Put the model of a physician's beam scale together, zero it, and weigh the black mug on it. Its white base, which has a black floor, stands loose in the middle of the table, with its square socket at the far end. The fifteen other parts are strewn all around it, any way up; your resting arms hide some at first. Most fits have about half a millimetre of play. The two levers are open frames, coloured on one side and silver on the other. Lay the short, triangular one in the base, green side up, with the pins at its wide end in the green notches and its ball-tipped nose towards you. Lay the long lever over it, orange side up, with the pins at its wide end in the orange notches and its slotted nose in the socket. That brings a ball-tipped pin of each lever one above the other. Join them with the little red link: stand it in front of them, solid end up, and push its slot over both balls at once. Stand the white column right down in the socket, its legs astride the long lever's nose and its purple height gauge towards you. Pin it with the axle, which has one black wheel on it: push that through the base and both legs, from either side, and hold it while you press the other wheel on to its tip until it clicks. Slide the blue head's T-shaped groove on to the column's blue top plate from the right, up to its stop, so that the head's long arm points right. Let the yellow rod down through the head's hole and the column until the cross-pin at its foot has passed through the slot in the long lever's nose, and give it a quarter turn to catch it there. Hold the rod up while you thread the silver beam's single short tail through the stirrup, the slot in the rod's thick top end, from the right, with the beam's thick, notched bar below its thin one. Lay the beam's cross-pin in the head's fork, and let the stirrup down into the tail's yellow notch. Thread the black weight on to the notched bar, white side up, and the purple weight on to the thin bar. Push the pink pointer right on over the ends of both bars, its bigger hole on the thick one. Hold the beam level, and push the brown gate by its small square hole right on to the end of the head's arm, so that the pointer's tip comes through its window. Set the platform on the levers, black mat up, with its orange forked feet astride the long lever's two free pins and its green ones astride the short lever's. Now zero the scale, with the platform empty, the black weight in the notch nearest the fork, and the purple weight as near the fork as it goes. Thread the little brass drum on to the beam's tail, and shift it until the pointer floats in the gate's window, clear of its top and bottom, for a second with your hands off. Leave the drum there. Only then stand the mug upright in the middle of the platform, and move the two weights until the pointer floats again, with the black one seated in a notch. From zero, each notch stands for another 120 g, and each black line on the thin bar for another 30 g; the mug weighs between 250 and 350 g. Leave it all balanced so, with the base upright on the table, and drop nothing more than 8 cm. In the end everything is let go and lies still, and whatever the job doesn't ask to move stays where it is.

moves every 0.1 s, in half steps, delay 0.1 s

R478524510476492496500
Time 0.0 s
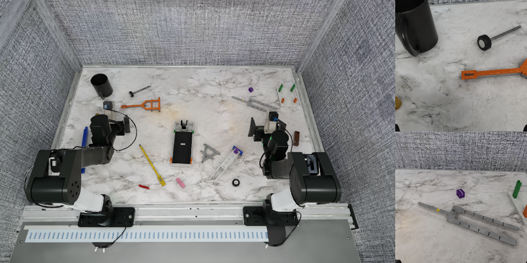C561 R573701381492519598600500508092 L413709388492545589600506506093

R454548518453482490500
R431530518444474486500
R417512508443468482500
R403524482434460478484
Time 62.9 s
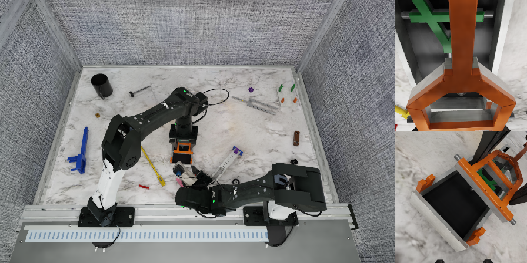C561 R496711330464552578569459559030 L487711353497597475600502496053

L487510484493498500490
L487504484494498499490
L489502483494498499490
L489500483494498499490
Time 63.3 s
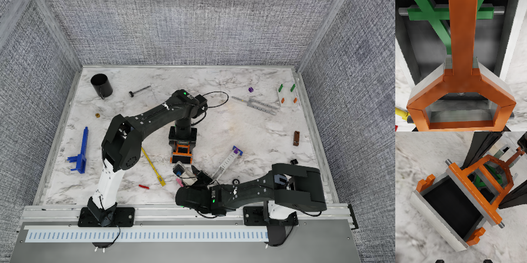C561 R496711330464552578569459559030 L486713351496596473600503495053

L489498483493496497490
L487500480493496497490
L485500476492496498490
L481500474490496499490
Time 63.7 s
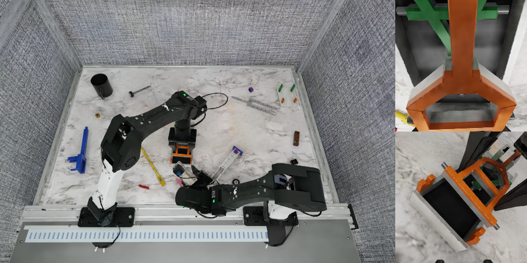C561 R496711330464552578569459559030 L485714351496596473600502495053

L481498474488496500490
L481498474488496500490
L481496474488496503490
L481496474488496503490
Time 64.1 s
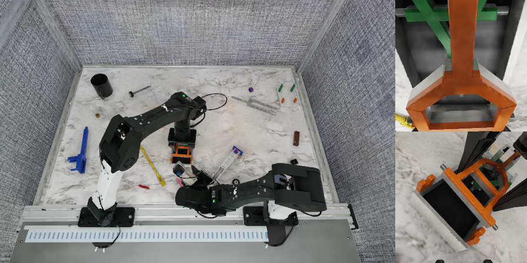C561 R496711330464552578569459559030 L485715351497597474600502495053

L481496474488496503490
L481496474488496503490
L485496476488496503490
L492494488493496500490
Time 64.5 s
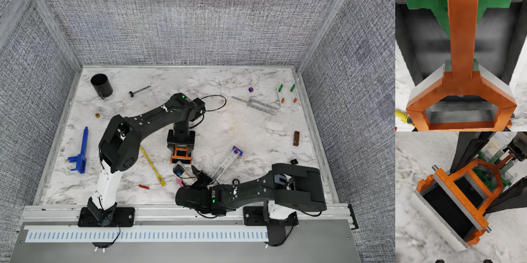C561 R496711330464552578569459559030 L484715348496595470600503496053

L499492503
L501496509
L501498509
L501498509507500500490
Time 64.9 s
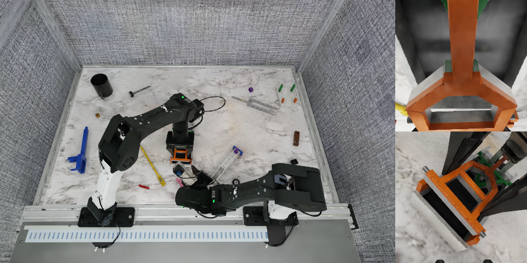C561 R496711330464552578569459559030 L483715347497594466600502496053

L501500509507498500490
L501500509507498500490
L501500509507498500490
L501500509
L503500508
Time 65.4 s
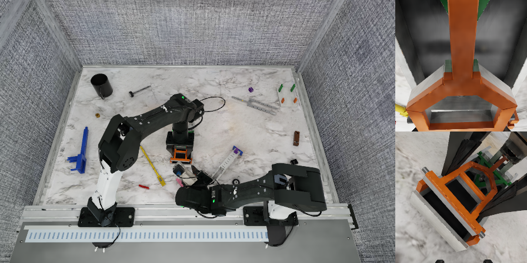C561 R496711330464552578569459559030 L483716347497594466600502497053

L503500508
L504502507
L504502507
L504502507
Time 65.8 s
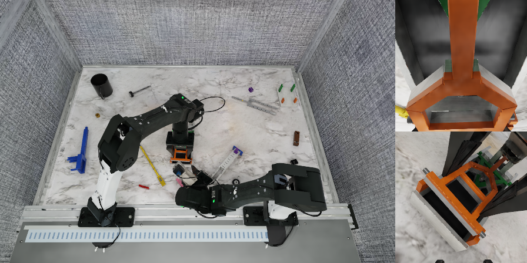C561 R496711330464552578569459559030 L484716347497594467600502497053

L503504505
L503504505
L503504505
L502502506
L500502504
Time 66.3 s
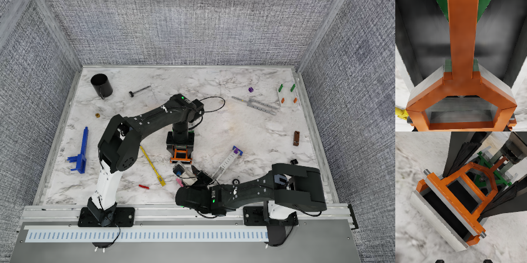C561 R496711330464552578569459559030 L484716347498594467600502498053

L502500503
hold
hold
hold
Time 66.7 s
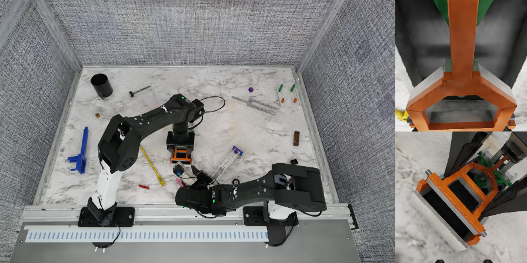C561 R496711330464552578569459559030 L484716347498595468600502498053

L500500500500502500490
hold
L500500500497500499490
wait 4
L500500500496500500490
hold
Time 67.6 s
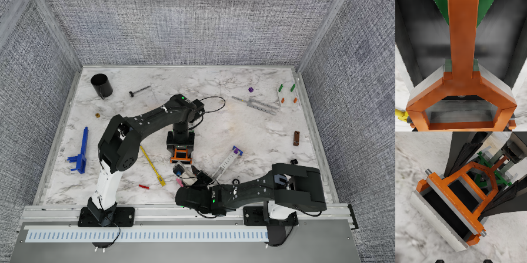C561 R496711330464552578569459559030 L484716347497595469600502498053

hold
L500510500
L498512501
L500512500
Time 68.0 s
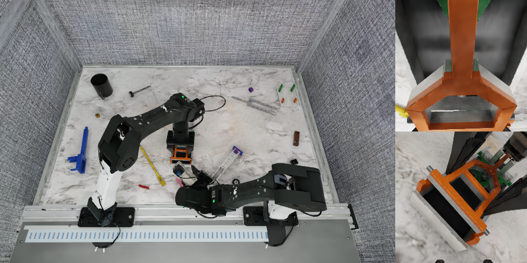C561 R496711330464552578569459559030 L484715347497595468600502498053

L500510500
L501508502
L503506501
L504504502
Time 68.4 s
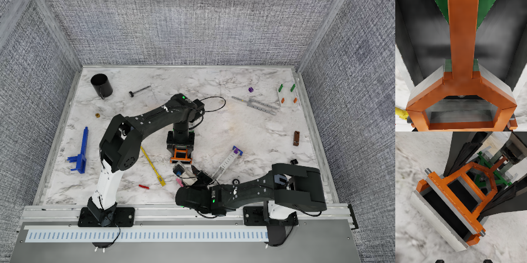C561 R496711330464552578569459559030 L484716347496594467600503497053

L504504502
L506504501
L506502501
L507502503
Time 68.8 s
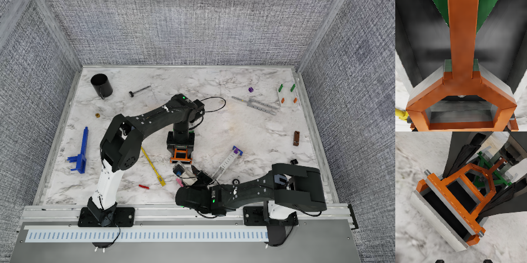C561 R496711330464552578569459559030 L484717347496594467600503497053

L508502502
L508504502
L508502502
L506504501
L506504501
L506504501
L506506501
L506506501
L506508501
L504508502
L503508501
L503510501
L503508501
L503508501
L503510501
L503510501
L503508501
L503508501
L502508499
L503508501
L504508500
L504508500
L504508500
L506508501
L506506501
L507506500
L508506502
L508506502
L507506500
L508506502
L507504500
L508504502
L507504503
L507504503
L505506504
L505506504
L504506502
L504506502
L504506502
L502508503
L502508503
L501508502
L503508501
L503508501
L501510502
L501508502
L501508502
L503508501
L503510501
L503508501
L503508501
L503508501
L501510502
L500502500498500501490
L499496498
L499490498
L499486498
L500482500
L500476500501500502490
L501466494504500500490
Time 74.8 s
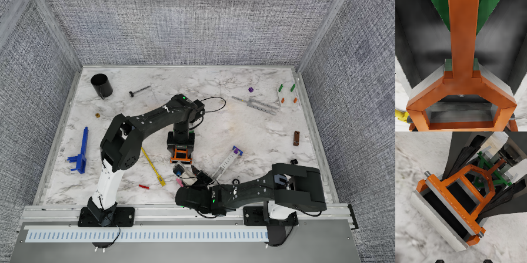C561 R496711330464552578569459559030 L484717348496594467600503498053

L500456488506502501490
L498448482507502500490
L499440479511504498490
L502438477511504498490
